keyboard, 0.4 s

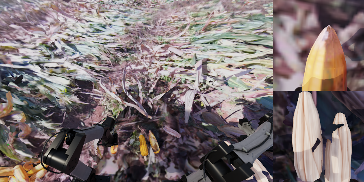R 525 615 223, 23 97 2, 97 -23 -4, 68. L -158 860 351, 21 97 8, 97 -22 10, 43. Camera 1023, -1 71 71, 100 1 0

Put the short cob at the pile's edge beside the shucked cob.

R> x1 L> d38 f26 s18 k1 q1 x13
